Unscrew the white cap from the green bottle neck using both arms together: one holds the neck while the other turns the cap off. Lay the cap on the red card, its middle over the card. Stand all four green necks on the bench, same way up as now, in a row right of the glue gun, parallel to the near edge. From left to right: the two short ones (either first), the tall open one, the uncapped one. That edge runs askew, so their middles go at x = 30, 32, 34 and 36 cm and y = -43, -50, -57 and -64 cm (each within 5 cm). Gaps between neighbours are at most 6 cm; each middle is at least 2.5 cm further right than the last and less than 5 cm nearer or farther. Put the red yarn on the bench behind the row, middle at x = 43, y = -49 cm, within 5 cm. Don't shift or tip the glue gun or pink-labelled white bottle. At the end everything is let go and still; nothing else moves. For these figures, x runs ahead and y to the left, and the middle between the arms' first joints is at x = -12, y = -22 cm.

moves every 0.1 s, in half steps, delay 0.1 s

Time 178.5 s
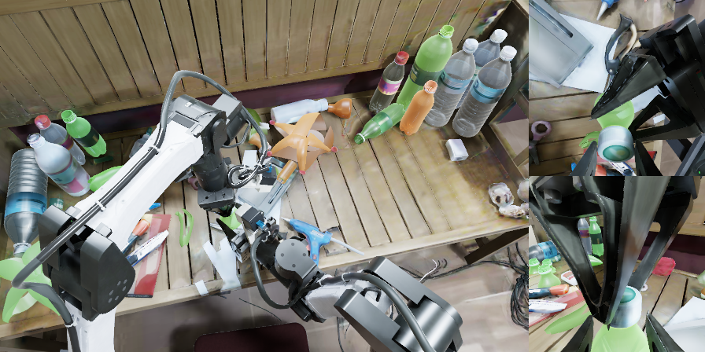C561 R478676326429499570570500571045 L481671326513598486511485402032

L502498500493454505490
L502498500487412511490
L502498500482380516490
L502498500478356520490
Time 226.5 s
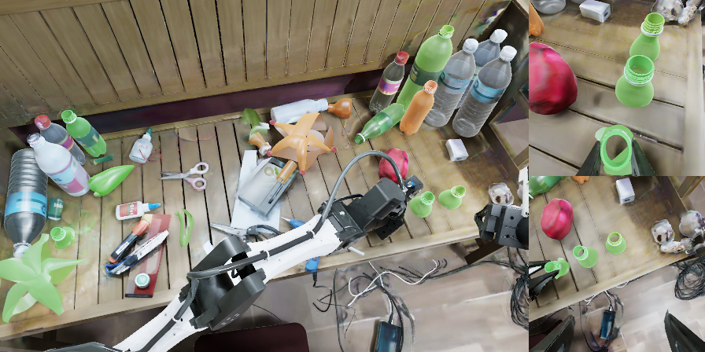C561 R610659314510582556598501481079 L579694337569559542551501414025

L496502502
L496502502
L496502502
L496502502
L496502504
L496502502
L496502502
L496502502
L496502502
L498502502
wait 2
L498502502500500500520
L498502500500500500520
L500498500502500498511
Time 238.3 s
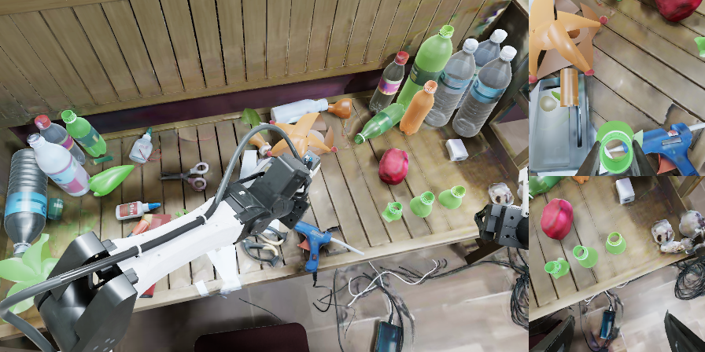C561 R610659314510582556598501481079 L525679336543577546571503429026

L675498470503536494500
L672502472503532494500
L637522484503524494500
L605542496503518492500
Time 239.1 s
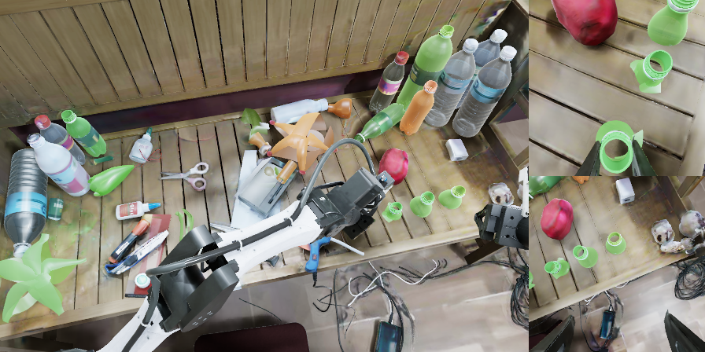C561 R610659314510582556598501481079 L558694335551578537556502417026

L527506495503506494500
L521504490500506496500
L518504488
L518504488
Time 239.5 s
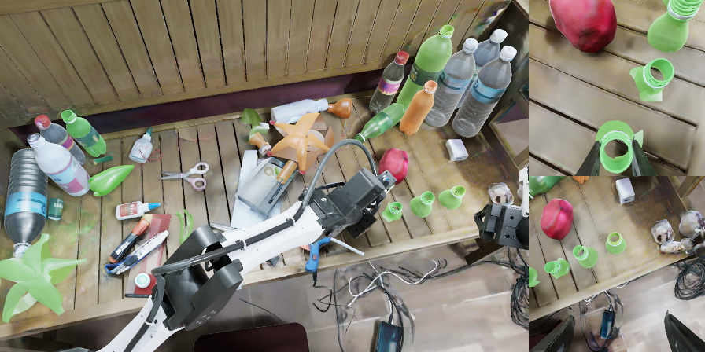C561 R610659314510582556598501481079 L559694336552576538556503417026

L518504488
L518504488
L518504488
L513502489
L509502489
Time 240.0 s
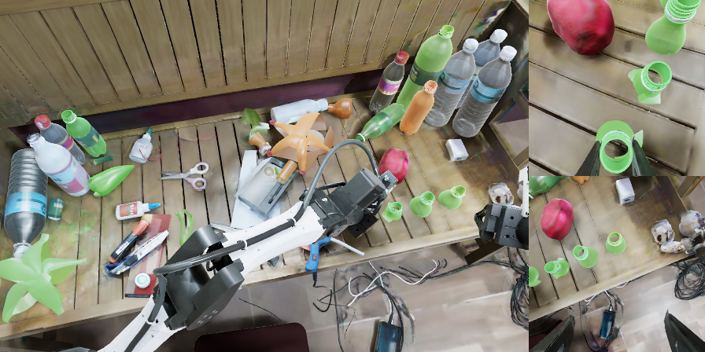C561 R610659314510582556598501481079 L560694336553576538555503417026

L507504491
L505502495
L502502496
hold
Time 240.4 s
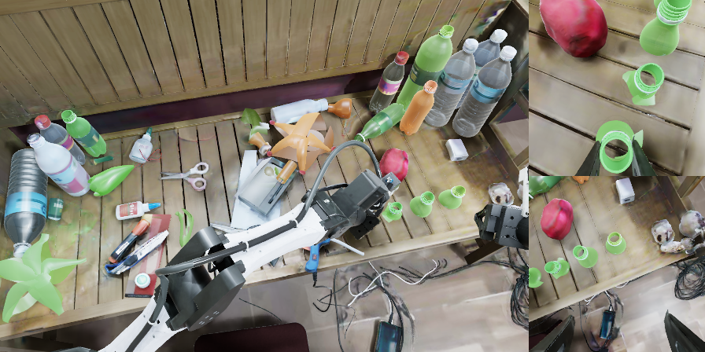C561 R610659314510582556598501481079 L561694335554575537554502416026

hold
hold
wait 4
L498502500500498500519
L498502500500498500519
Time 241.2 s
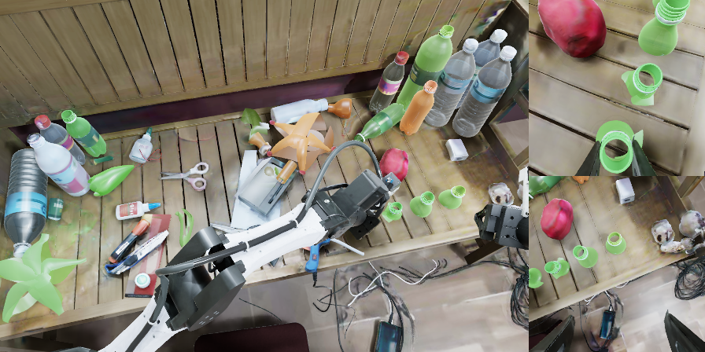C561 R610659314510582556598501481079 L561695335554576536554502416033

L498500502500498500511
L495490505
L495488507
L495490507
L492472503
L486454500
L469426488
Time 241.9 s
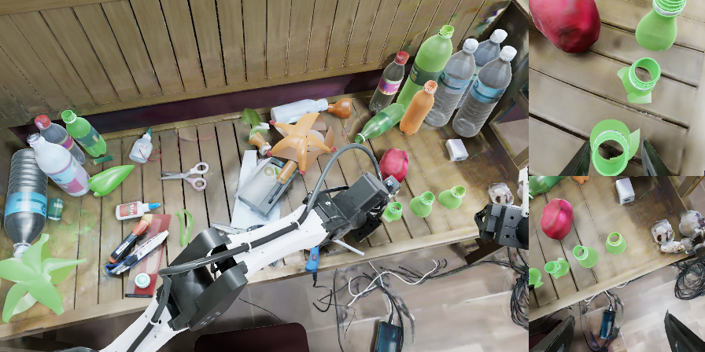C561 R610659314510582556598501481079 L561697333553577535554501416044

L454394479504498496500
L445360471507498493500
L441344469509500489500
L449368474507500491500
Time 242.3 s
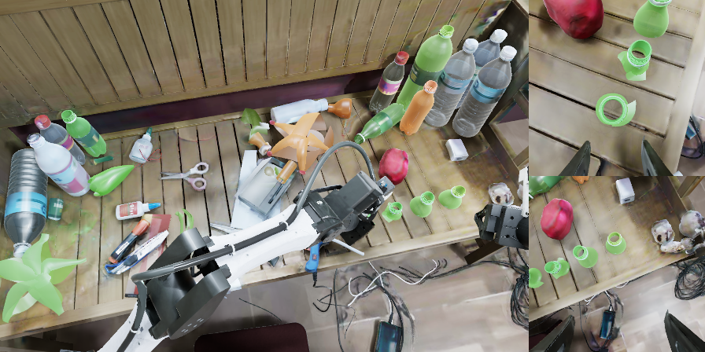C561 R610659314510582556598501481079 L554687329552579534554501416044

L458402479507500493500
L473444489
L483470494
L488476499
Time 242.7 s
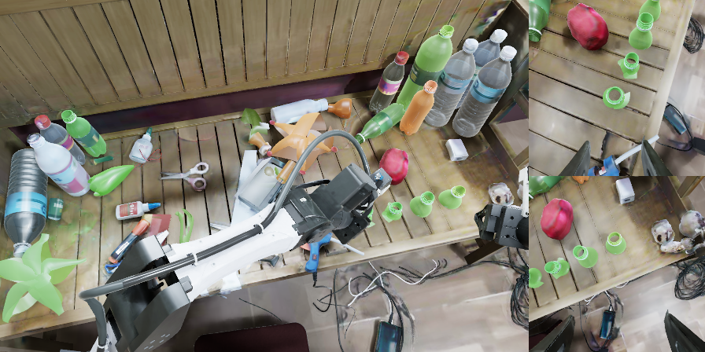C561 R610659314510582556598501481079 L549675326554576535554501416044

L490472501
L492472499
L492472501
L494472501
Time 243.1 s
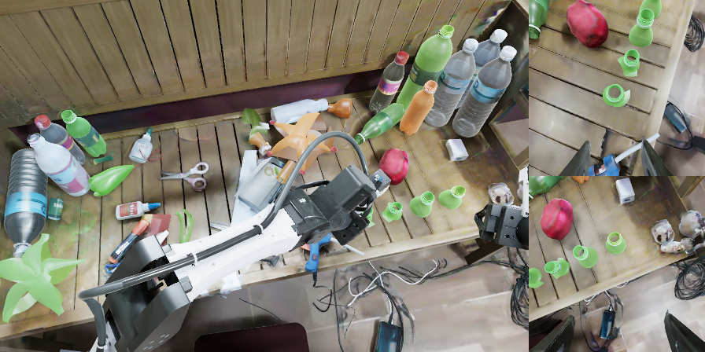C561 R610659314510582556598501481079 L548675325554577535554501416044

L496476502
L496488502
hold
L498506502
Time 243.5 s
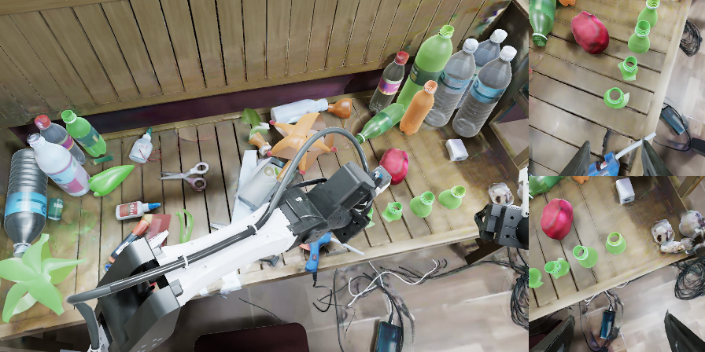C561 R610659314510582556598501481079 L548671325555575536554501416044

L500504502
hold
hold
hold
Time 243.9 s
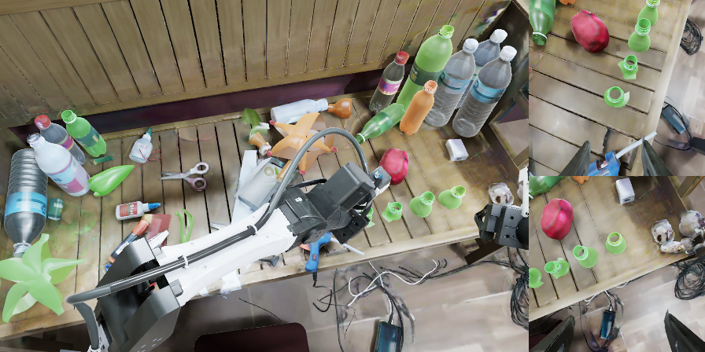C561 R610659314510582556598501481079 L548672325555575536554501416044

hold
hold
hold
hold
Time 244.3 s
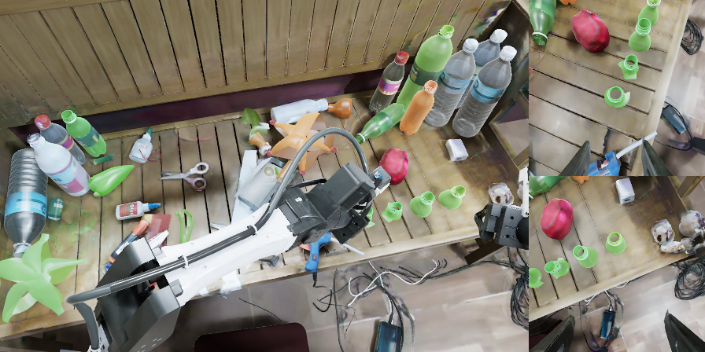C561 R610659314510582556598501481079 L548672325555575536554502416044

hold
hold
hold
hold
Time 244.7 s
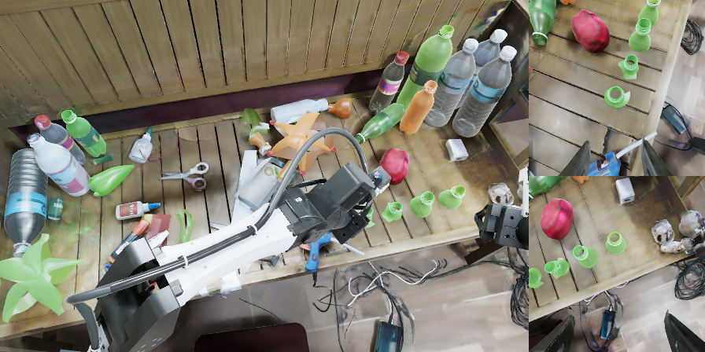C561 R610659314510582556598501481079 L548672325555575536554502416044

done
